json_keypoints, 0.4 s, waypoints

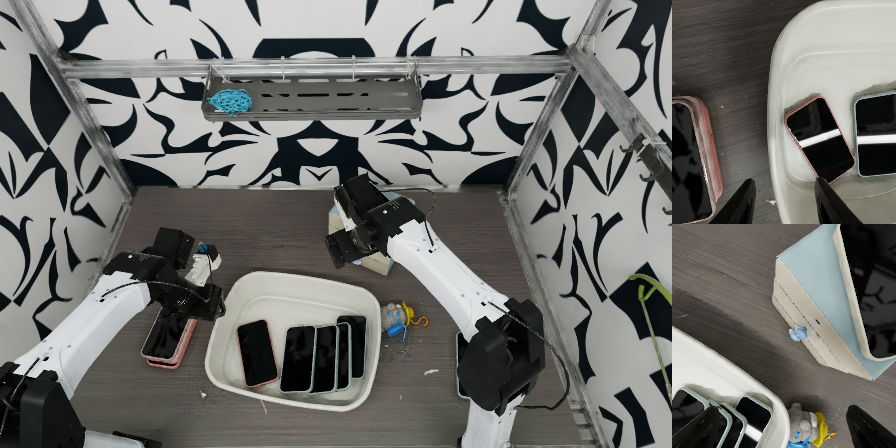R 401 -91 212, 47 12 -87, 39 -92 9, 89. L 290 213 134, 19 -25 -95, -22 -95 20, 45. Camera -95 -42 910, 62 -1 -78, -1 -100 0
{"right": {"points": [344.7, -104.5, 316.8, 380.0, -40.6, 207.0, 422.4, -140.7, 216.6]}, "left": {"points": [267.0, 243.0, 247.9, 282.5, 182.2, 140.5, 296.9, 244.5, 127.2]}}

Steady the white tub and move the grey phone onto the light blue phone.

{"right": {"points": [304.6, -62.1, 295.4, 352.7, -5.5, 186.2, 376.5, -112.6, 196.8]}, "left": {"points": [263.3, 264.0, 222.2, 284.5, 185.4, 128.3, 298.0, 244.1, 104.6]}}
